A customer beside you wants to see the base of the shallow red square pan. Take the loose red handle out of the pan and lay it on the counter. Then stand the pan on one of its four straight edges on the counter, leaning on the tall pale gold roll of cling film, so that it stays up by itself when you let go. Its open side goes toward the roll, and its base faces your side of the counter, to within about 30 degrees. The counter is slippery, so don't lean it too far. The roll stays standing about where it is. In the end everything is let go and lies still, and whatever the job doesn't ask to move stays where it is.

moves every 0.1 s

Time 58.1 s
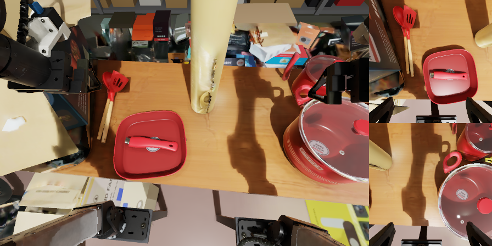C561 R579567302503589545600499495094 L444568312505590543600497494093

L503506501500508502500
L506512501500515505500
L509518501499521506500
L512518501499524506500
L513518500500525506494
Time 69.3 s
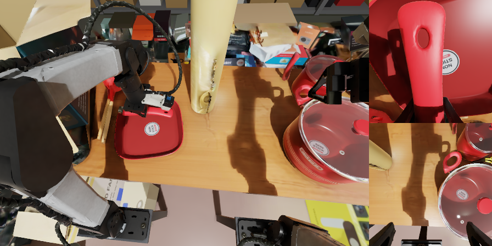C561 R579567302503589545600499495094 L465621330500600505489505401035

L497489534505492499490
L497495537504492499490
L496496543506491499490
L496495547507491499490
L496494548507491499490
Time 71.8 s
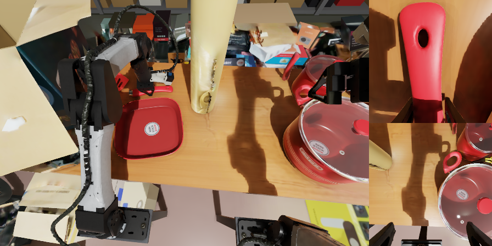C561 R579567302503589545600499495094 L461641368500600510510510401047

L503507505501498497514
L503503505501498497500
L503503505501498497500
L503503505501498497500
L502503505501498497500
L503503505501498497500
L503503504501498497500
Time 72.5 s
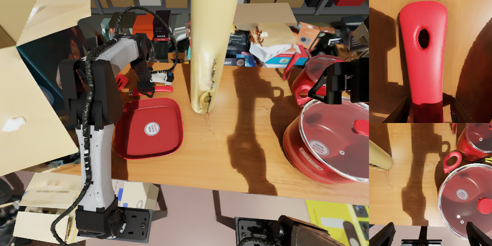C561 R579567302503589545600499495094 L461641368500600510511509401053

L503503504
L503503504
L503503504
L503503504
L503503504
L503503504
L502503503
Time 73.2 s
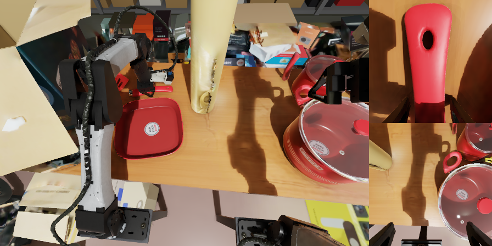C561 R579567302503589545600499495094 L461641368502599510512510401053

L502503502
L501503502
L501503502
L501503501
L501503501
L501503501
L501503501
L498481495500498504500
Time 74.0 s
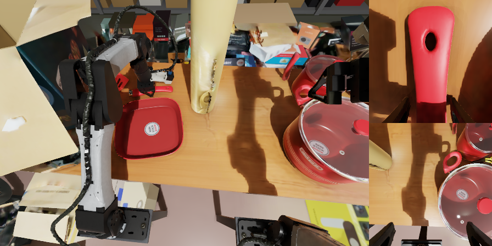C561 R579567302503589545600499495094 L462641369502599511513510401053

L494459490500496508500
L495441489502496511500
L494426490506496512500
L498425480507496512500
L500428472507496511500
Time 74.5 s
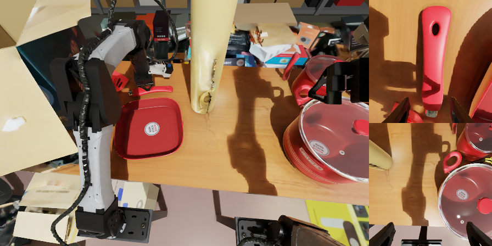C561 R579567302503589545600499495094 L461627367494599514517514403053

L501445460505495510494
L500463452503495510494
L499477455502495510500
L502480460504495509495
L504480464507494509495
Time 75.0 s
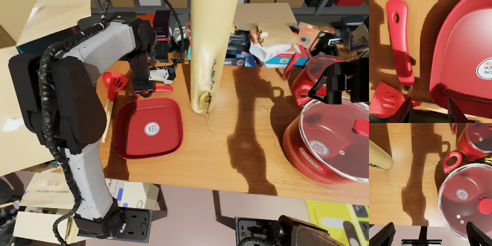C561 R579567302503589545600499495094 L463620349485598510521513403045

L505480461508494509500
L507479460510494509495
L508480461512494508500
L507483461513494508500
L503484476511495506500
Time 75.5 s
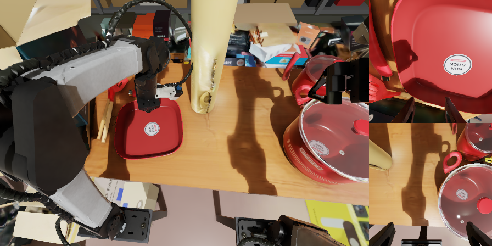C561 R579567302503589545600499495094 L468619331477596514524519405040

L503486477512496506500
L504489474512496506500
L505491462512496507500
L505487473511497505500
L503488475513497504492
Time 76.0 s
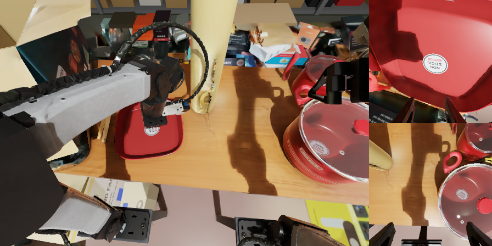C561 R579567302503589545600499495094 L472620319472594520525527407038

L502491472513497504492
L503495462513497505500
L504492472512498504500
L502494474512498503500
L500497474512497503500
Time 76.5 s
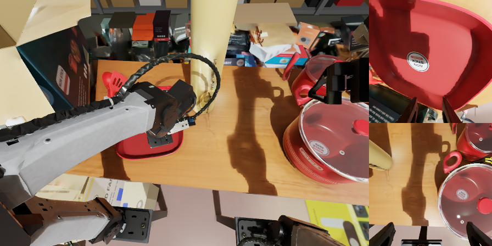C561 R579567302503589545600499495094 L476622306470591527524535410033

L499500470512498503500
L500497477511499502500
L497497484509499502500
L497497488508500503500
L496498488507502503500
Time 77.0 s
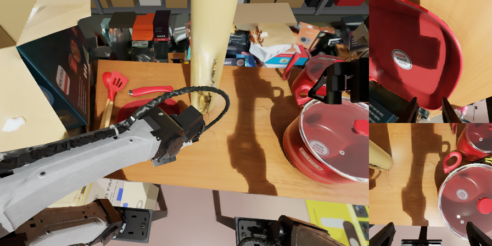C561 R579567302503589545600499495094 L478625296469590531523539411033

L497498489506503503500
L495496492506502503500
L495495495506502503500
L495495495506502503500
L495496495506502503500
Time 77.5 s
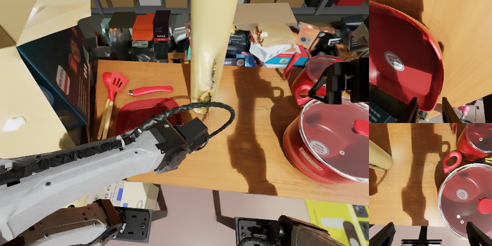C561 R579567302503589545600499495094 L479628292468589532520539410033

L495496495506502503500
L495495496506502502500
L494493499506501502500
L494491501506501502500
L494491502506501502500
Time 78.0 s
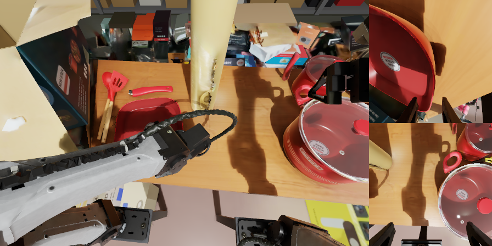C561 R579567302503589545600499495094 L479629290468589533519540410033

L494491502506501502500
L494491502506501502500
L493491502506501502500
L493491502506502502500
L494491503506502502500
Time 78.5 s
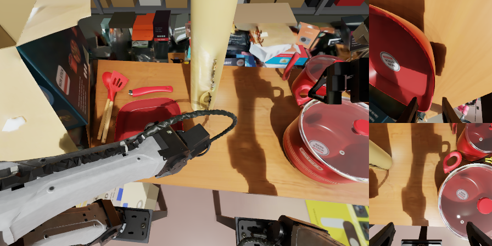C561 R579567302503589545600499495094 L479629290468589533519540410033

L494490503506502502500
L494490503505502503500
L493490503505502503500
L494490502505502503500
L494490502505502503500
L494490502505502503500
L493490502505502503500
L494490502505502503500
L494492502505501502500
L494493501504501502500
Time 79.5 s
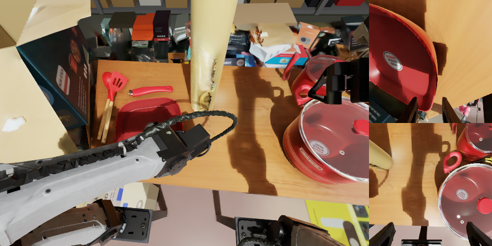C561 R579567302503589545600499495094 L479628291468588535519542411033

L494493501503501502500
L494494500503501502500
L494494500503501502500
L494494500503501502500
L494494500503501502500
L494494500503501502500
L494495500502501502500
L495497500
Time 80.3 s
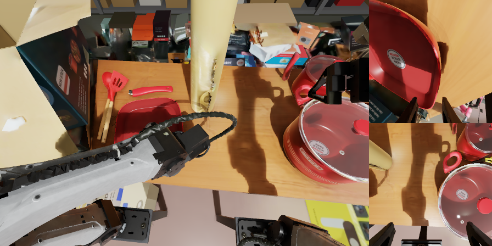C561 R579567302503589545600499495094 L479627291468587537518544412033

L496499500
L497500500
L498500500
hold
L509508503501501499500
L517514506502502498500
L519516506502502498500
L515519509502502498500
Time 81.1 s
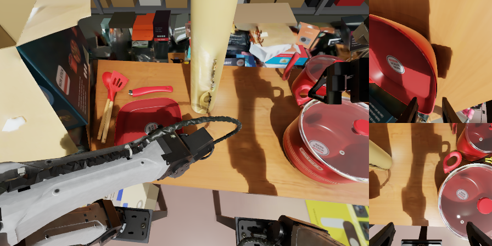C561 R579567302503589545600499495094 L482629292469587538516545412033

L511519510503502497500
L508518510502502498500
L503516508501501500500
L501513507
L497512506500500501500
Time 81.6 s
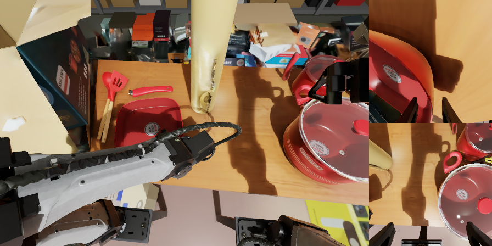C561 R579567302503589545600499495094 L483635293471587540515546412033

L495511505
L494511505499500502500
L493511504
L494511505498500502500
L496508504
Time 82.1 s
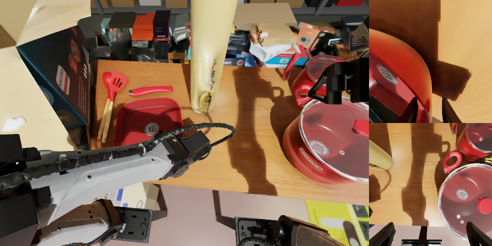C561 R579567302503589545600499495094 L481637293469587539515545412033

L498506504
L500504503
L499504503
L499504502
L499504502
L499504502
L499504502
L499504502
L499504502
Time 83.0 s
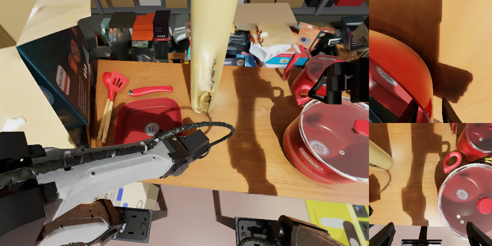C561 R579567302503589545600499495094 L480638294468587538515544412033

L499503501
hold
hold
hold
L500501500500500500468
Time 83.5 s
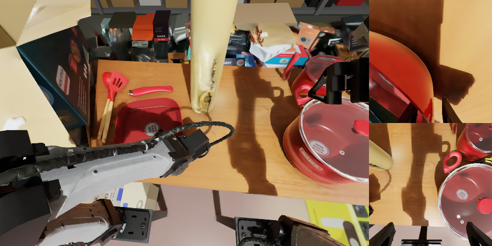C561 R579567302503589545600499495094 L480639294469587538515544412023

L500501500500500500468
L500501500500500500488
hold
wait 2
L493482497504500503497
L488464495507500504497
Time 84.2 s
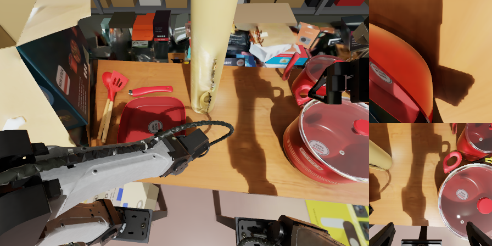C561 R579567302503589545600499495094 L480638294469587537515543411004

L491452491508501496497
L499445492510501487497
L506445492510501479497
L510449491509501476497
L513453488507502474497
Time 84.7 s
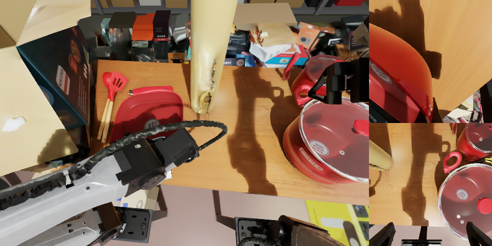C561 R579567302503589545600499495094 L480622287488591541521542412004

L516454487507502473497
L521454486506502472497
L526453486507503470497
L533451486506504469497
L539447487507504466497
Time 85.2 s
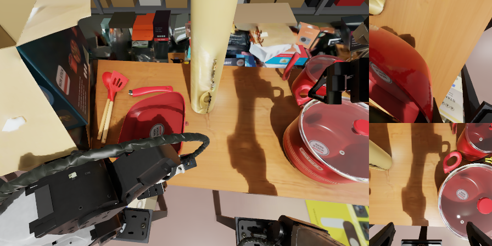C561 R579567302503589545600499495094 L485612277516591539527534410004

L544444488507505464497
L548440488507506462497
L552436488506508460497
L557433489506510458497
L560430489505512457497
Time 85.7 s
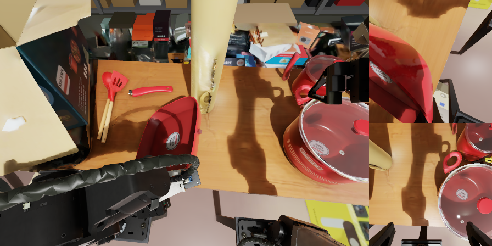C561 R579567302503589545600499495094 L495605267544584531526522406004

L561427489505515455497
L560426489504517455497
L558425489504520454497
L554427490505522455497
L550426494506524455497
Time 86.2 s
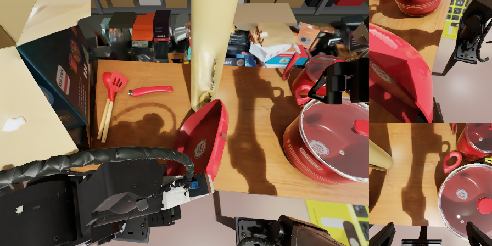C561 R579567302503589545600499495094 L507598261570570514516504401004

L547424499509526454497
L545420503511528452497
L541420512514528452497
L537420517516529452497
L533423527518527454497
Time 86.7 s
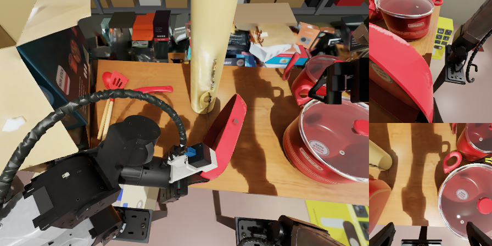C561 R579567302503589545600499495094 L516595268587548496504485401004

L529426532521525456497
L526431536522521459497
L524434537523518462497
L523436536524514465497
L522437536524511467497
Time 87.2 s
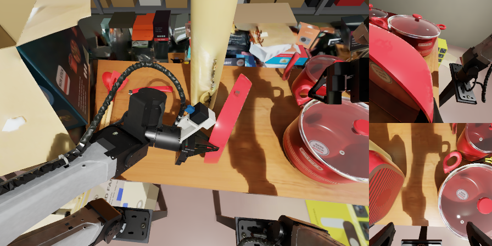C561 R579567302503589545600499495094 L524596286595528490497475403004

L522435534525508468497
L522435534526505470497
L523436535525502472497
L524437536525499473497
L526441537524497474497
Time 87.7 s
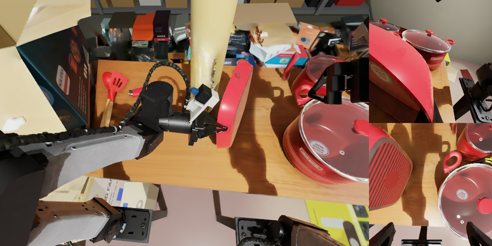C561 R579567302503589545600499495094 L531597301599514495499472404004

L527445537524495475497
L521454531523496478497
L514462524521498481497
L503471514518501485497
L495480509514503489497
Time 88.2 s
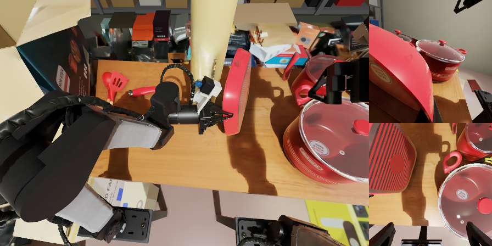C561 R579567302503589545600499495094 L536599311600505502503474403004

L491490506509502493497
L489501506504501496497
L492500504503501497497
L494499502503501498497
L496498502503500498497
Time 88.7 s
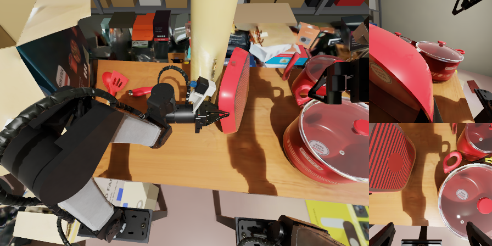C561 R579567302503589545600499495094 L534600312600502500501475403004

L497498501
L497498501
L497498501
L497498502
L497498502
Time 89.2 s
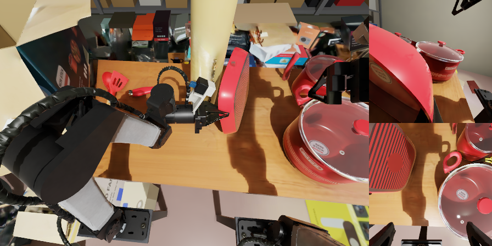C561 R579567302503589545600499495094 L534600312600501500501476403004

L497498502
L497498502
L497498502
L498498501
L499498501
L499497501
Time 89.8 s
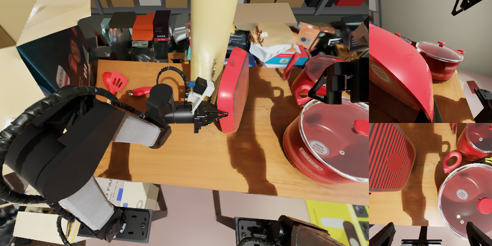C561 R579567302503589545600499495094 L533600313600501500501476403004

L500497501
L500497501
L500497501
L500497501
L500497501
L500497501
L500497501
L500498501
L500498501
L500498500
L500498500
L499497498500501498497
L499497496498502496497
L498503496496503496497
L499509495494503498497
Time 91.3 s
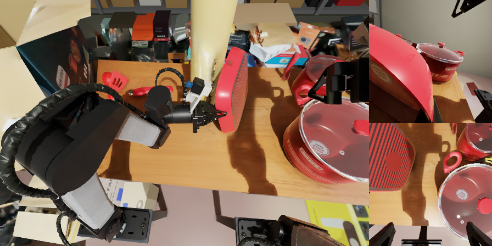C561 R579567302503589545600499495094 L532601313600498500500475403004

L500508494494503499540
L501508493494503500540
L502506493494503501539
L502501493495503500514
L502499493496503500507
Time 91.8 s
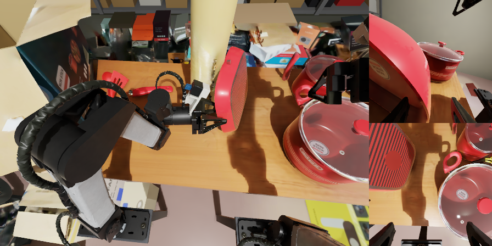C561 R579567302503589545600499495094 L532603313600497500500474403055

L502500493496503500500
L502500494495503500500
L502500494495503500500
L501504498492495504520
L500508503489488507520
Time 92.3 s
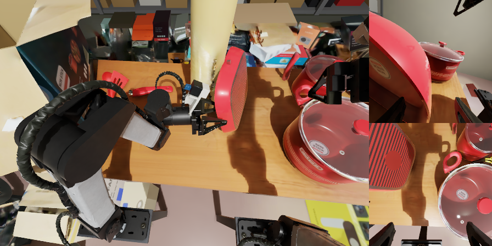C561 R579567302503589545600499495094 L531604314600499503503472404070

L499507503488483508523
L500500503490481508513
L500499501491479508511
L500500499490479509505
L498502500490478510505
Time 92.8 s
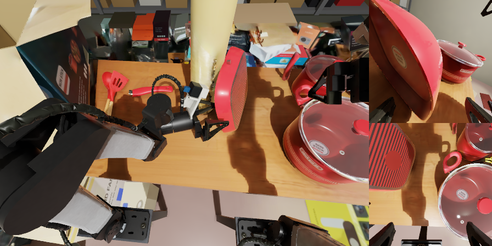C561 R579567302503589545600499495094 L530604315596509528529466411091

L497503501489477510500
L497504501489477510500
L496506501489477509500
L495507501489477509500
L494507501489476509500
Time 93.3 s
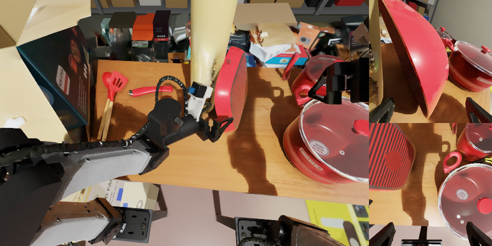C561 R579567302503589545600499495094 L529603316583522551556466424092

L494505501489476508500
L494501502490476507500
L496496504491476506500
L497491505492476505500
L497491504492476504500
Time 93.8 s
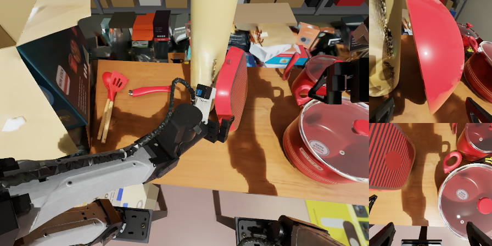C561 R579567302503589545600499495094 L529605317563536569577469445092

L496492503492476504500
L503487501493480502500
L511482500495484499500
L510486499496489498500
L504496497496493499500
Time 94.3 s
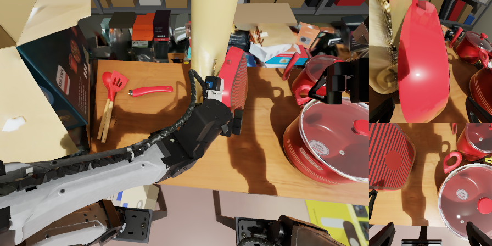C561 R579567302503589545600499495094 L531599319548540578587470461092

L499501496496495500500
L501500495497497499500
L504498495497498498500
L506496495498499497500
L506496494498500497500
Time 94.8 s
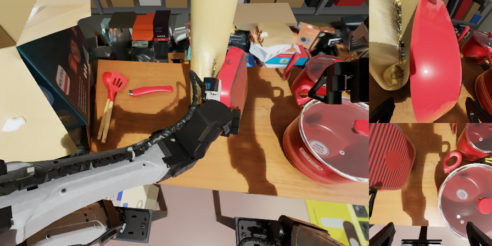C561 R579567302503589545600499495094 L530601319545542579589471465092

L507495494498500497500
L507494494498500497500
L507494494498500497500
L507494494498500496500
L507493494498500496500
L507493494499500496500
L507493494499500496500
L507493494499500496500
L508493494499501496500
L507493494499501496500
L507493494499501496500
L508493494499501496500
L507493494499501496500
L507493494498501496500
L508493494498501496500
L508493494499501496500
L508493494499501496500
L507493494499501496500
L509493497499500497495
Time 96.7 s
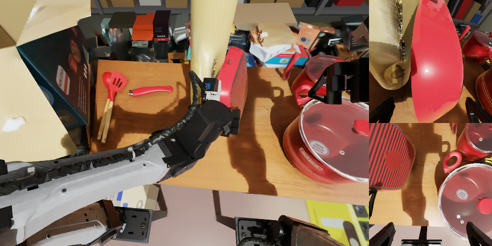C561 R579567302503589545600499495094 L530601319544542579589472465092

L511494499499500497495
L512494501499500497495
L512494503499500497495
L510493501499500497495
L509492498500500497495
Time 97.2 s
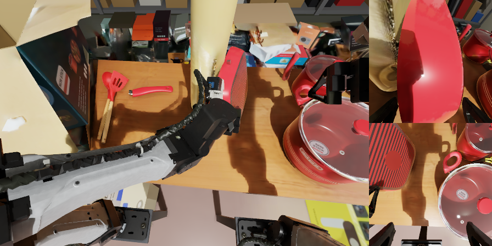C561 R579567302503589545600499495094 L532602321544543579590472465083

L507491497500500496495
L507491496500500496495
L507491496500500496495
L507492496500500496495
L507491497500500496495
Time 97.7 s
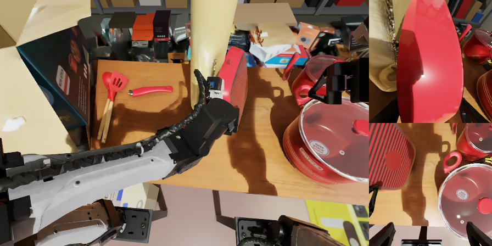C561 R579567302503589545600499495094 L532602321544543579590472466075

L507492497500500496495
L507492497500500496495
L507492496500501496495
L507491496500501496495
L507491496500501496495
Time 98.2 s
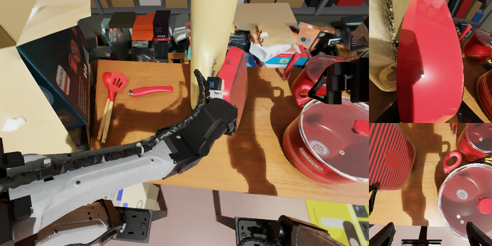C561 R579567302503589545600499495094 L532602321544543579590472466066

L507491496500501496495
L507491496500501496495
L507491496500501496495
L507491497500500496495
L505492498500500497495
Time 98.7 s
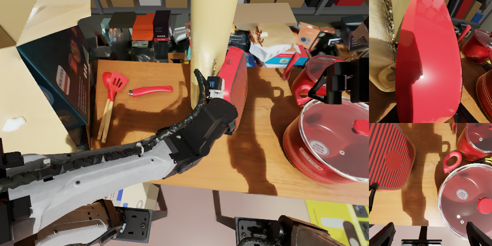C561 R579567302503589545600499495094 L532602321544543579589471466058

L505493498500500497495
L503496498499500498495
L502496498499500498495
L502496498499500499495
L502497498499500499495
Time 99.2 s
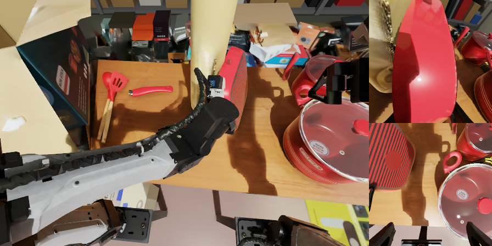C561 R579567302503589545600499495094 L533601321544542579589470466050

L502497498499500499495
L501498497499500499495
L501499497499500499495
L501499497499500499495
L501499497499500499495
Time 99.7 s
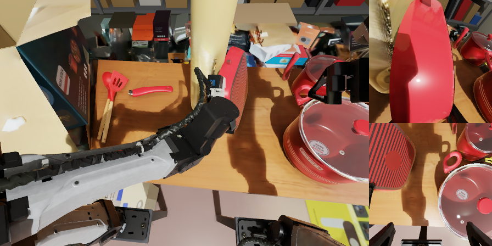C561 R579567302503589545600499495094 L533600321545542579589470466041

L501499497499500499495
L501499498499500500495
L501499498500500500495
L500499498500500501495
L500499499500500501495
